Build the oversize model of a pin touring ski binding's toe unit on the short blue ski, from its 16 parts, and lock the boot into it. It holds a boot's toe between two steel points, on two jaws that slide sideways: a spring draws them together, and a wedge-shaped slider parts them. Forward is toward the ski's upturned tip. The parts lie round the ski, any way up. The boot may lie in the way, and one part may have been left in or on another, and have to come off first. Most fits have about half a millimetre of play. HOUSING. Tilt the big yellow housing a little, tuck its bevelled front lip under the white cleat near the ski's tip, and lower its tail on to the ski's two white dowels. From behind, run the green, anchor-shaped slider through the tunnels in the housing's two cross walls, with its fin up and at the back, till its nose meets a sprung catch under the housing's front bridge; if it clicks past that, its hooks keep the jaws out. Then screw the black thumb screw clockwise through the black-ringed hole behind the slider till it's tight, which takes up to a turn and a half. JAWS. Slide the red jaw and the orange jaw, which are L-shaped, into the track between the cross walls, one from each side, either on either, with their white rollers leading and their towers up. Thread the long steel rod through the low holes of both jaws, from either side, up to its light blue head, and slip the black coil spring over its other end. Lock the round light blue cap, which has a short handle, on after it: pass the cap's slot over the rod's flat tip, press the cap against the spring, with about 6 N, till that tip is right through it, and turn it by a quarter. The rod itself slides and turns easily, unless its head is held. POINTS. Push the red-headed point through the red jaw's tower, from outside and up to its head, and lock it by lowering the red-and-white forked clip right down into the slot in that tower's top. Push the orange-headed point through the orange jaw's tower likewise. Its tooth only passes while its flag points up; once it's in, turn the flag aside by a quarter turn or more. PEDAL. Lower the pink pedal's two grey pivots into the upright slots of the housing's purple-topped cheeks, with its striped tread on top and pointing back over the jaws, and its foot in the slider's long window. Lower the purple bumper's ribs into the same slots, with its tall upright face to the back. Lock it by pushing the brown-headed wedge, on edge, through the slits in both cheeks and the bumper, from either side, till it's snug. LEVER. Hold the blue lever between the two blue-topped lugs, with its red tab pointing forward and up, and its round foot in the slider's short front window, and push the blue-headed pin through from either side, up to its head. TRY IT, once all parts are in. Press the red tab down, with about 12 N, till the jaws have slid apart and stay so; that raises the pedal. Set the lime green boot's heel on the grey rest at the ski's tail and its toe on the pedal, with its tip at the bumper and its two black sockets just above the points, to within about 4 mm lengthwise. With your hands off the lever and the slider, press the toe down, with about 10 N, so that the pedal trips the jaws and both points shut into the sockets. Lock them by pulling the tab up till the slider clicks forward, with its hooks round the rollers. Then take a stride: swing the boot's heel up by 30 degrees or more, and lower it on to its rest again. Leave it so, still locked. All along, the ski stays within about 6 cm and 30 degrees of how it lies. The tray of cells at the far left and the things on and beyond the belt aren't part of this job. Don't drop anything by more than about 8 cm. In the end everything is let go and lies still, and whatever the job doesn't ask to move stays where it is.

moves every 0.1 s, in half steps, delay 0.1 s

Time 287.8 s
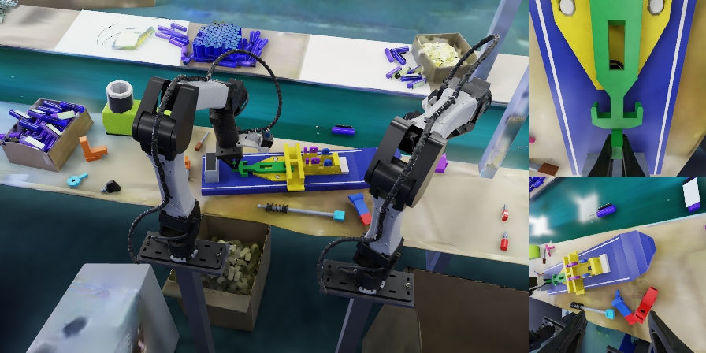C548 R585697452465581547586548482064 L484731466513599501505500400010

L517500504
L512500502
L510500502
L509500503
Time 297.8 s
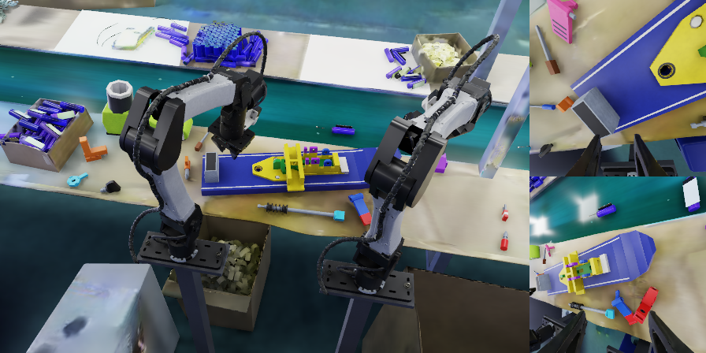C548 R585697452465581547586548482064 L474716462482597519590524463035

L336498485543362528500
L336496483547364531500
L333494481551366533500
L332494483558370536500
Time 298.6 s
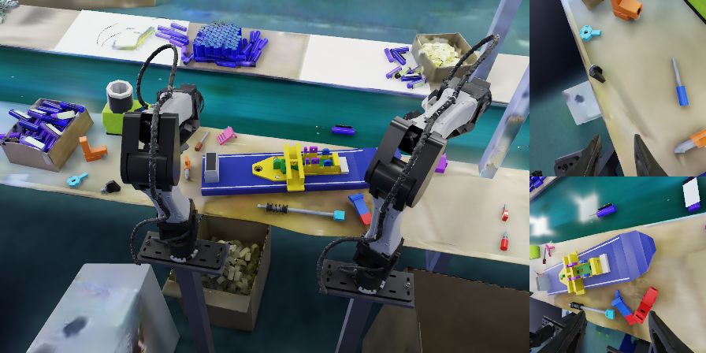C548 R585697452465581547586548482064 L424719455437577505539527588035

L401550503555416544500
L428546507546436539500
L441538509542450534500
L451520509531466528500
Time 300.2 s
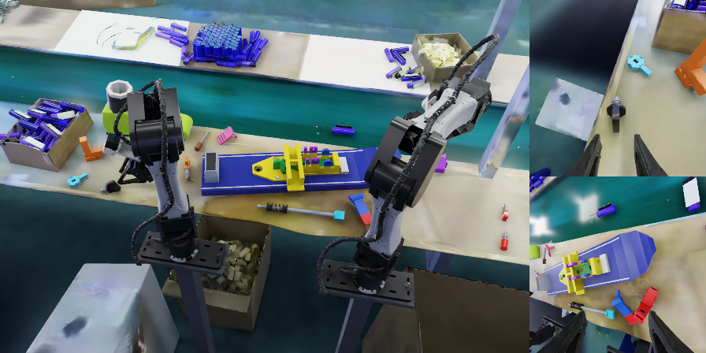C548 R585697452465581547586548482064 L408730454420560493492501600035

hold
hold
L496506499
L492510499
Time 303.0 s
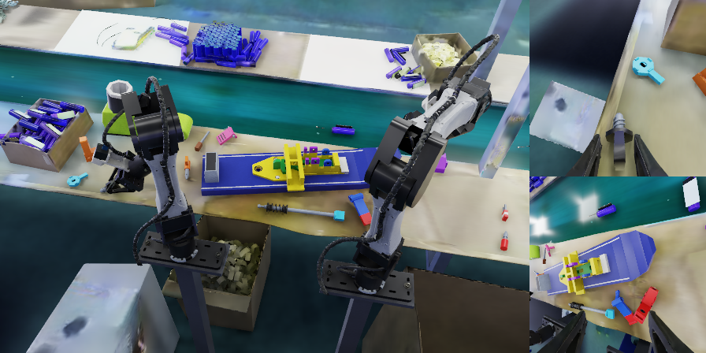C548 R585697452465581547586548482064 L400737453420560493492501600035

hold
L500498500500500500465
L500498500500500500465
L500498500500500500486
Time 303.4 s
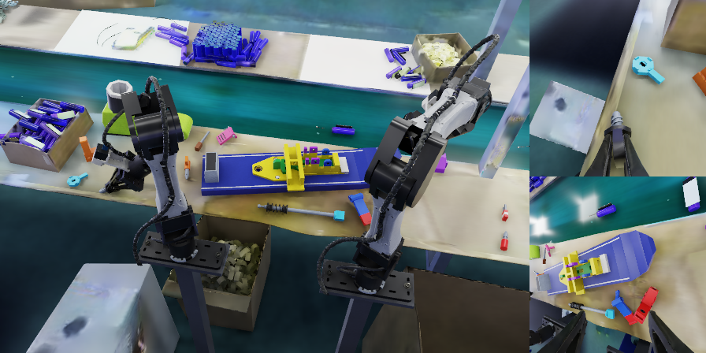C548 R585697452465581547586548482064 L400737453420560493492501600008

L500500500500500500493
L500500500500500500493
L500500500500500500493
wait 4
L500490500
L500482500
L500470500
L498460502
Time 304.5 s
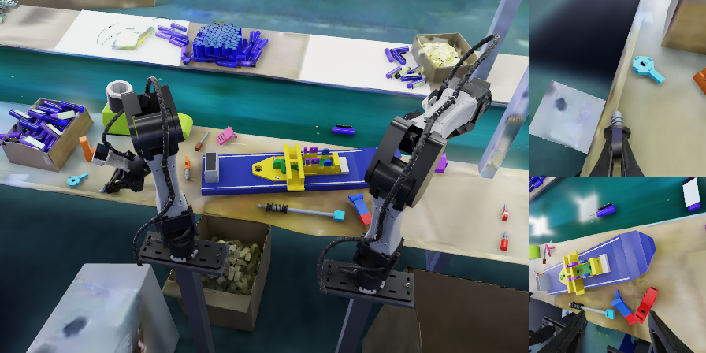C548 R585697452465581547586548482064 L400737452421560492492502600009

L499450508500504498492
L502446510497508494492
L511438508492516489492
L519430505487522484492
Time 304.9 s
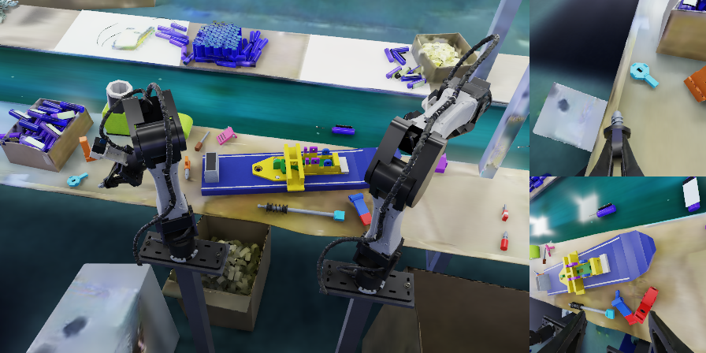C548 R585697452465581547586548482064 L400730453422562495495503600009

L537422504481528479492
L551416504476532473492
L582430506469538466492
L610446504466544461492
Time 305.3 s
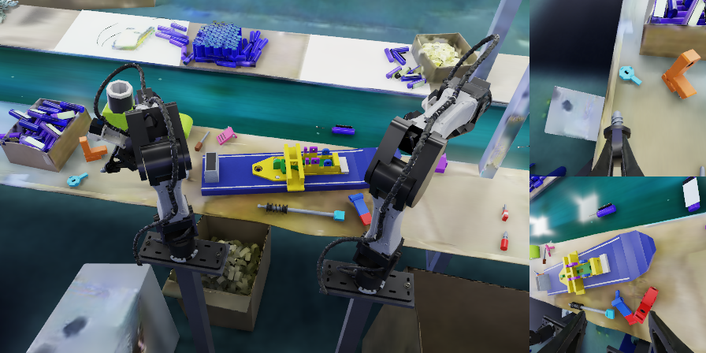C548 R585697452465581547586548482064 L406716457428570502511508599009

L642472501459550456492
L661486496456552452492
L671496494454550450492
L669504493454548450492
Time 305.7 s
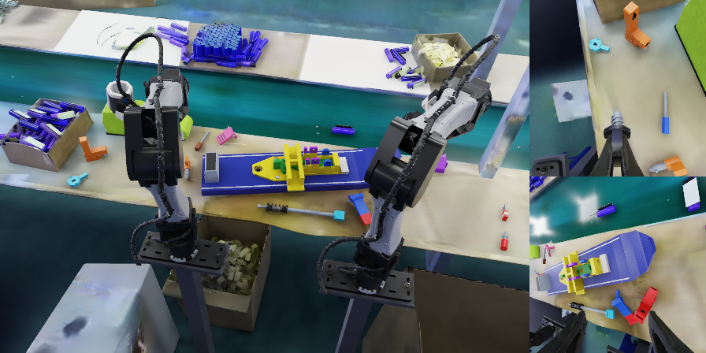C548 R585697452465581547586548482064 L430712463447584510545518587009

L656506490457542454492
L642502491461536457492
L620498492466530463492
L606498494471528466492
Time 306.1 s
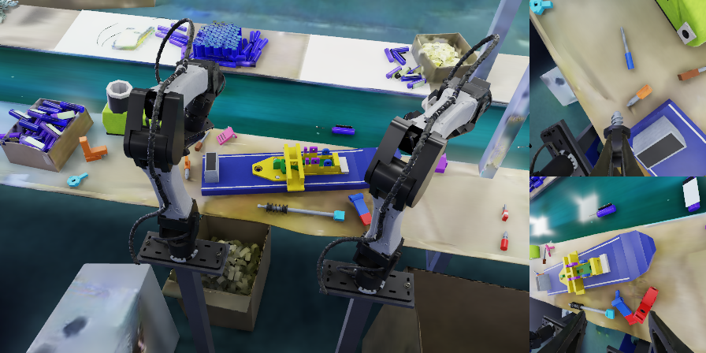C548 R585697452465581547586548482064 L454713465468595503568521570009

L592496492473526470492
L586496495476524473492
L583494498478524475492
L581494498478524477492
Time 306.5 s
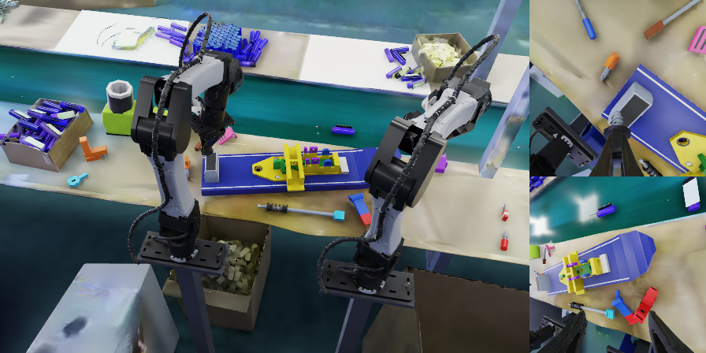C548 R585697452465581547586548482064 L470713466482598496581517556009

L589496499476528473492
L597496499475532471492
L609504502473536468492
L617512500470538464492
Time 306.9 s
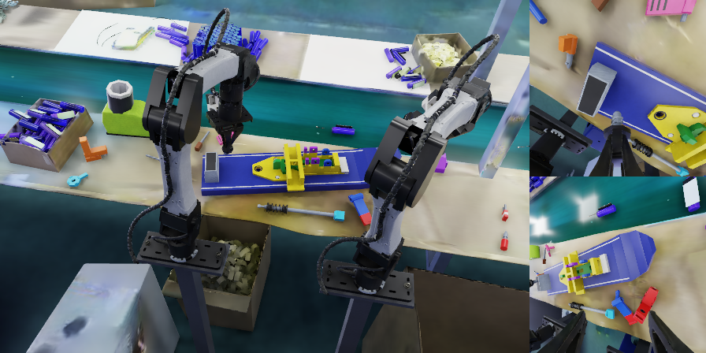C548 R585697452465581547586548482064 L485715469494599488591510540009

L603526498471536466492
L584538493473532470492
L553538492481522479492
L534532497489514483492
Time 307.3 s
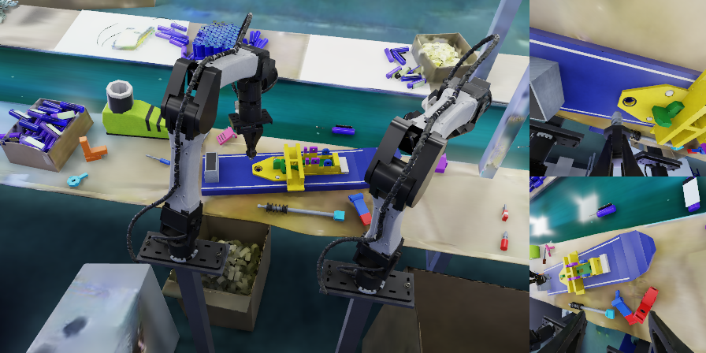C548 R585697452465581547586548482064 L496721469503597476597503525009

L522518499496508488492
L514510498497504492492
L509506495
L507504493
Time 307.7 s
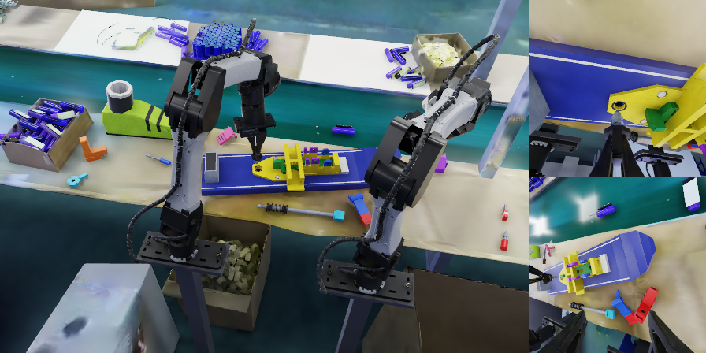C548 R585697452465581547586548482064 L498722470506597476597500523009

L505504493
L505504493
L503504493
L501502494
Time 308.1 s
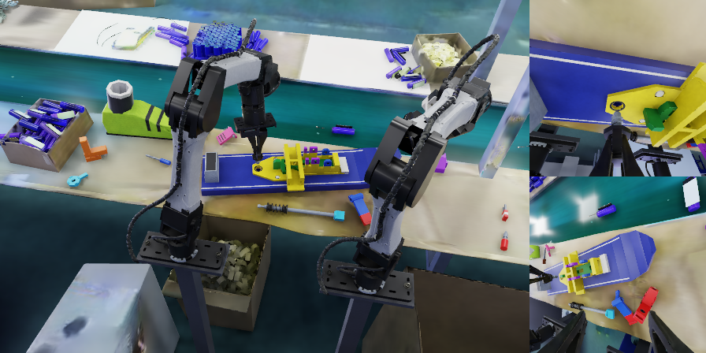C548 R585697452465581547586548482064 L498723469506597475597499523009

L501500494
L499498496
L499498496
L497498496
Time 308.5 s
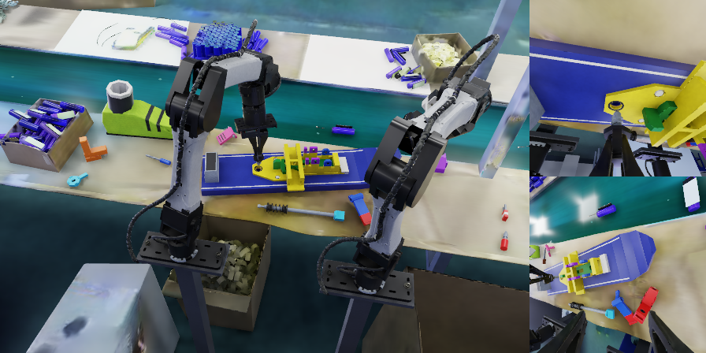C548 R585697452465581547586548482064 L498723469507596475597499522009

L497500496
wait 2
L497504496
L497510494
L499516494
L502514498
L505510505506500497492
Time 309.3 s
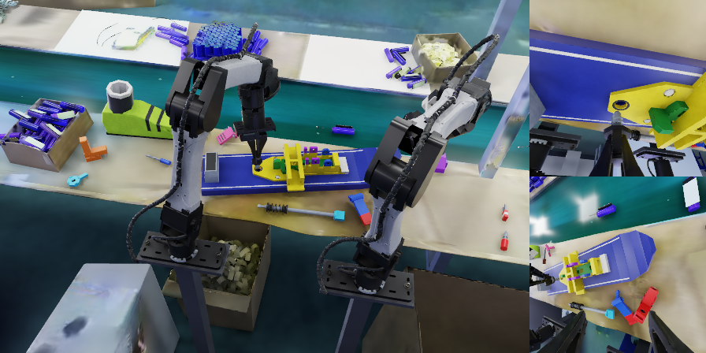C548 R585697452465581547586548482064 L497725466505596472598502522009

L506508511508500497492
L506504511508498497492
L506500511508498497492
L506498511508498497492
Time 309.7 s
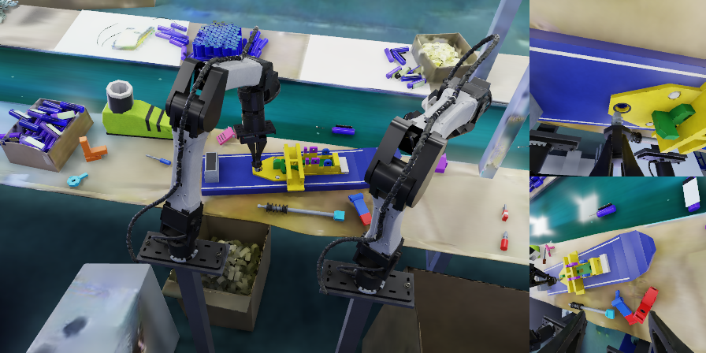C548 R585697452465581547586548482064 L497726466505596472598501522009

L506498511508500497492
L506498511508500497492
L506498511508500497492
L506498511508500497492
L506498511506500497492
L503498510
L501498508
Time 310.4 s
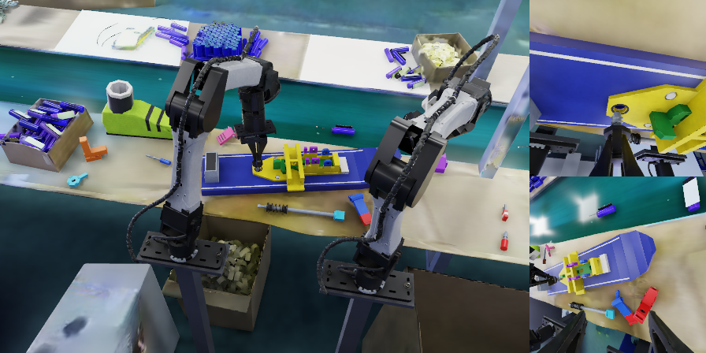C548 R585697452465581547586548482064 L498726467506596473598500522009

L501498506
hold
L495496495
L495496495
